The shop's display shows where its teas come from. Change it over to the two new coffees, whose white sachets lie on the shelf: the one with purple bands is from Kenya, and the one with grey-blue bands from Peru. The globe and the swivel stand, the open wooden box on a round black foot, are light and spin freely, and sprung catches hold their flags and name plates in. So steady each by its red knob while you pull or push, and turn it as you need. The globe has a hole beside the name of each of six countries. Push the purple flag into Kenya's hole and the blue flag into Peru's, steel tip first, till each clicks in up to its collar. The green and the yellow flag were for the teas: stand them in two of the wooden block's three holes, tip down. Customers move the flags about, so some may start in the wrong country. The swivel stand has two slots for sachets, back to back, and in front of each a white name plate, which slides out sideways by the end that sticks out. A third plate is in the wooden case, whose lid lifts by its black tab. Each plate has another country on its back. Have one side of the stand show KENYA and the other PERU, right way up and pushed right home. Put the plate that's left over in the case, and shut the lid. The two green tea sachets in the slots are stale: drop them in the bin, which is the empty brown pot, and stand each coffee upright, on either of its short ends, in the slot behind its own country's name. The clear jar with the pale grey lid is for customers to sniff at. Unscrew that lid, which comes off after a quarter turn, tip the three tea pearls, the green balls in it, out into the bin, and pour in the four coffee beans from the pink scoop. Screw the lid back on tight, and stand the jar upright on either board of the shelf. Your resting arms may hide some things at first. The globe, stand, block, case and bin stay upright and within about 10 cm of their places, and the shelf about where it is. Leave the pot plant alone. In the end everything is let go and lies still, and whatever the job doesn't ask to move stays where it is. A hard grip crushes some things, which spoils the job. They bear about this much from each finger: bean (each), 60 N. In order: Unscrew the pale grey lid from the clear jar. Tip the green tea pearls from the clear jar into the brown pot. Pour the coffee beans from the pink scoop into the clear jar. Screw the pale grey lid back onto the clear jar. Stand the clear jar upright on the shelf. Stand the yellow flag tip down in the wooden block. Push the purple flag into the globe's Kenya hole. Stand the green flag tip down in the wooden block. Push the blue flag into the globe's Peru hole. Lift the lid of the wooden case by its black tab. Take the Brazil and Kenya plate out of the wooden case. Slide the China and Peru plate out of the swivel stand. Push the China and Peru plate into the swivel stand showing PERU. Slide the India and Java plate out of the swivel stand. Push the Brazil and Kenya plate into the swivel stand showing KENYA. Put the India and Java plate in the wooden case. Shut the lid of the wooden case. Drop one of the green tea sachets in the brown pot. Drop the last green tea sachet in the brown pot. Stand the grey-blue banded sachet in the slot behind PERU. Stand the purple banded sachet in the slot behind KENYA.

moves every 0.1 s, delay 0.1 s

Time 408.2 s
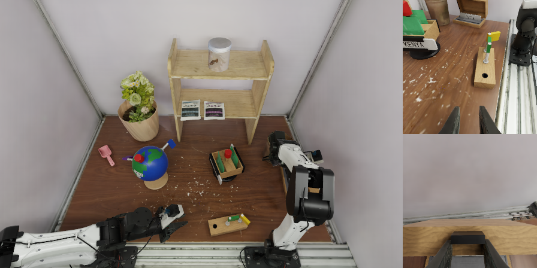C550 R615691353584553492490500400036 L487692307585543531534501406025

R472514502503502511500
R480509503503502508500
R483509505504501507500
R483510508505500506500
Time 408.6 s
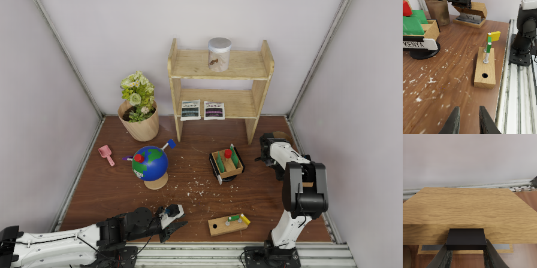C550 R604700353573567491490498401036 L487692307585543531534501406025

R489505508505500503500
R489512509505499503500
R493516509505499503500
R498510509505499501500
